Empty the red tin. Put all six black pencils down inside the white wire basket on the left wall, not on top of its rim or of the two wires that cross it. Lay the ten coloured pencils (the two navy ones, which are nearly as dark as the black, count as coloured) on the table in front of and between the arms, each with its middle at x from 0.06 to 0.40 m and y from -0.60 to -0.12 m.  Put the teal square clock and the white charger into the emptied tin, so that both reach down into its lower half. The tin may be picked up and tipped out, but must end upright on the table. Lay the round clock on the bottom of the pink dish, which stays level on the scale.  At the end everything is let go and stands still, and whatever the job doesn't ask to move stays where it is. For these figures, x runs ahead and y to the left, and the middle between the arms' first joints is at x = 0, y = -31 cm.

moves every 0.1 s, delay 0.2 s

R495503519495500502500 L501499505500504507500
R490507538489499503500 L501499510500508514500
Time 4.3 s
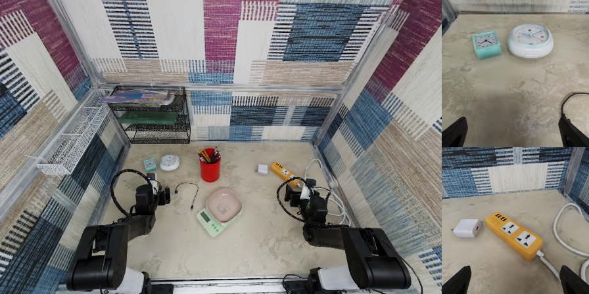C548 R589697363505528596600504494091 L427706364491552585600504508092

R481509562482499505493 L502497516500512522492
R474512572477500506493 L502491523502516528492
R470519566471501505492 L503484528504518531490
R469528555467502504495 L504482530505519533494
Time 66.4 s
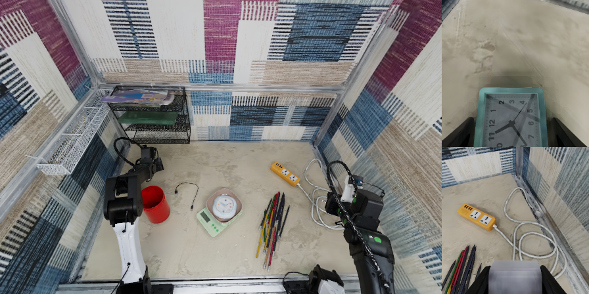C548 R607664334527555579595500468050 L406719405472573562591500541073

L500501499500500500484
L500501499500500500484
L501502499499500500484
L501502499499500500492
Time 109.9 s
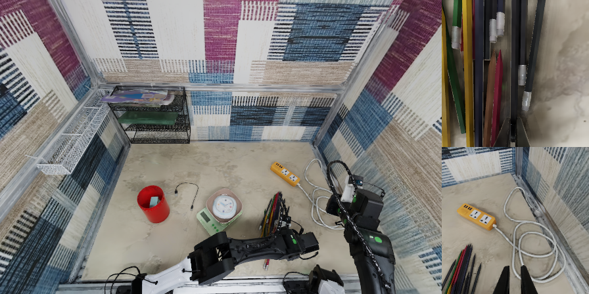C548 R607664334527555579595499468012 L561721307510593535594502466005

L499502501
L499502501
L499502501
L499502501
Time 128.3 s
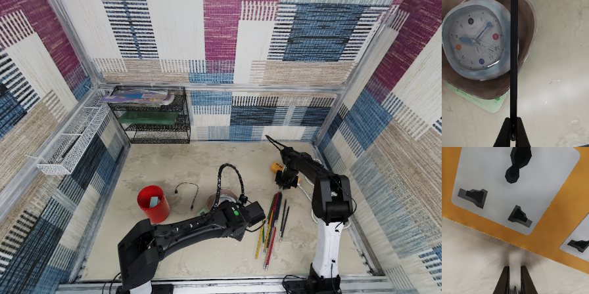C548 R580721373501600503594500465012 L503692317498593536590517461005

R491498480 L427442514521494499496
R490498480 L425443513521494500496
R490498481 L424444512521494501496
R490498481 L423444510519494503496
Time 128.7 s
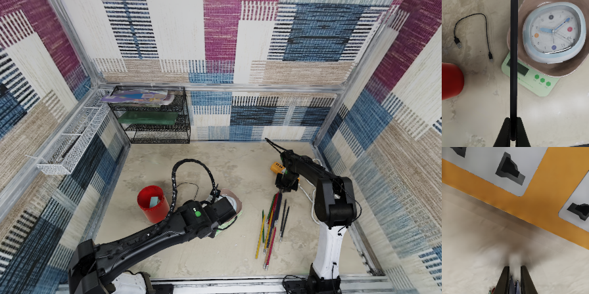C548 R579721368501600503594500465012 L479679317493588547593523471005

R490497482 L423443510518494505496
R492497486 L424442509516495508496
R493497491 L425440508515496510496
R496498497 L427433509514496513496
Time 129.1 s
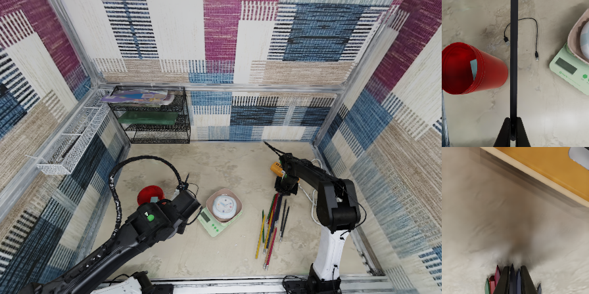C548 R577721364501600503594500465012 L449667318481582554593532484005

R497498501 L429427509513497515496
R498498503 L431424508510498518496
R499498506 L433424508507499521496
R499498506 L435424508504499523496
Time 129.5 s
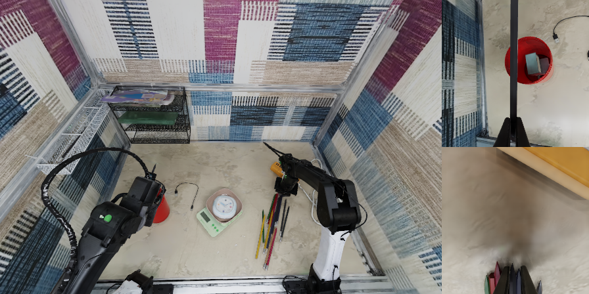C548 R577721364501600502594500465012 L426653318465577553590544495005

R499498506 L436424508503499525496
R498498505500501500488 L436424509502499527496
R498498506500501500488 L434423508502498528496
R499498505500501500490 L429426507501499528496
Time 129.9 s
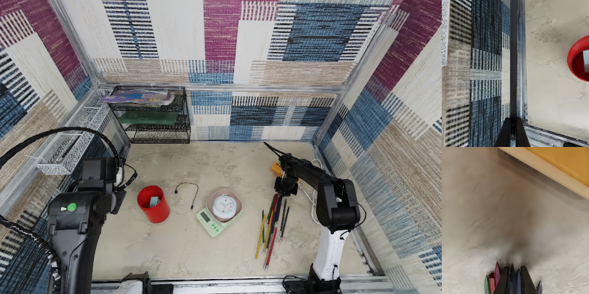C548 R577721364501600501594499465010 L404636320446572544580561498005

R499498505501501500491 L423430507500500527496
R500498504501501500491 L423442509495503525496
R500498503 L427450513491507523496
R500498503 L452456511485509521496
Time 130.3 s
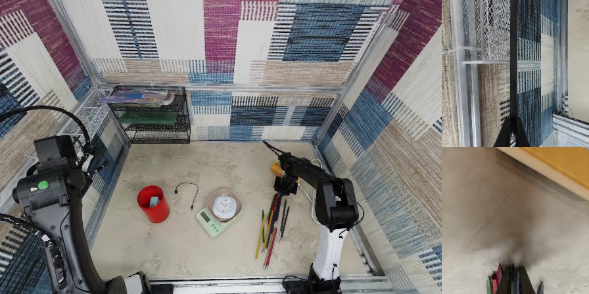C548 R576721364501600500594499465009 L379625320434568532569572488005

R500498502 L458457503483502523496
R500498501 L462463513487495524496
L464470522492491523496
L464477536502487520496
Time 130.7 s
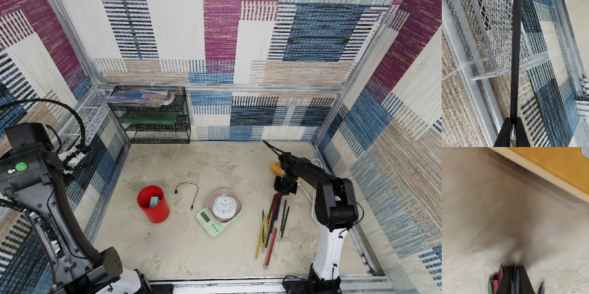C548 R576721365501600500593499464009 L376623322438574528563567461005

L463480547511486517496
L464481551518485515496
R500500500 L500500500500500500496
L500500500500500500497
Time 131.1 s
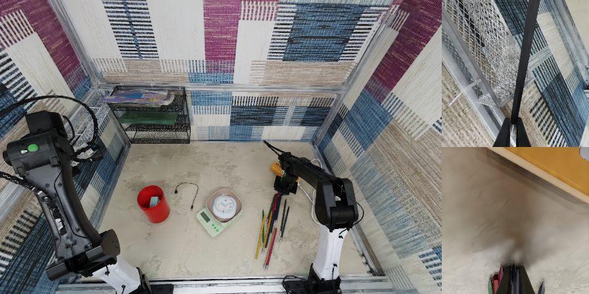C548 R576721365501600500593499464009 L377626329438575523558564450004

L495507495497498499497
L497497493
L501486494504499503500
L501484494505500503500
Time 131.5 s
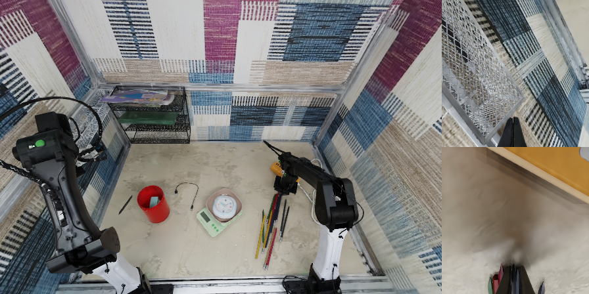C548 R576721365501600500593499464009 L376631330440578518561559447000

L501484494505500503500
L501484494505500503500
L501484494505500503500
L502485495505500503500
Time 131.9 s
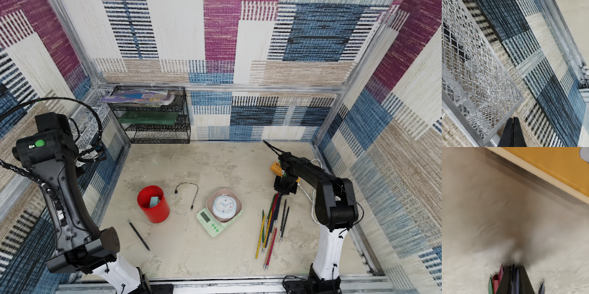C548 R576721365501600501593499464009 L376631330440578518561559447000

L502488495504500502500
L502492497503500502500
L501497499
L499500502
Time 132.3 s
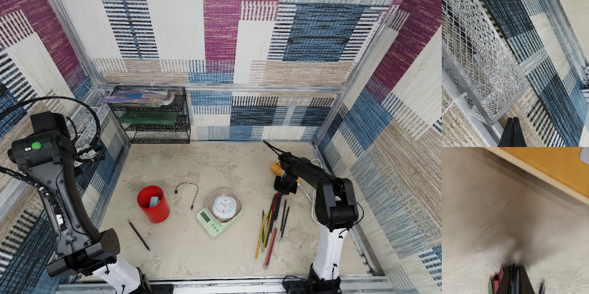C548 R576721365501600501593500464009 L376627329438576521559563450000

L498502503
L498503504
L498503504
L498503504
L498502503
L498501504
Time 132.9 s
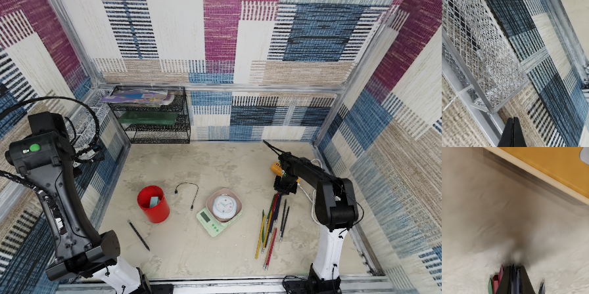C548 R576721365501600501593500464009 L377627328438575521559563450000

L498501503
L498501503
L498501504
L498499503
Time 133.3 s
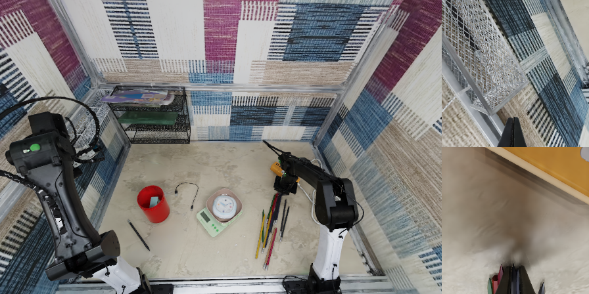C548 R576721365501600500593499464009 L377627328438576521560562449000

L498499503
L498498503
L499499503
R500495500 L510502498506495497500
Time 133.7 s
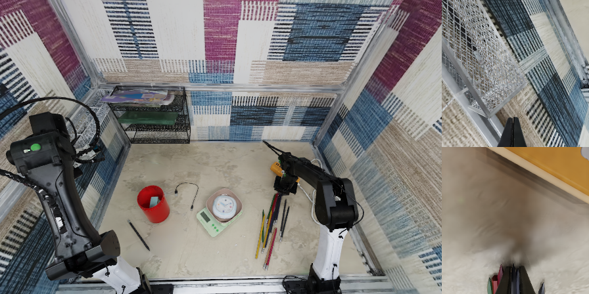C548 R576721365501600500593499464009 L377627328438576521560562449000

R501491500 L522505493511491493500
R501485500 L536515485517485488514
R501478500 L547518479522480486506
R501473502 L548531476525474485505
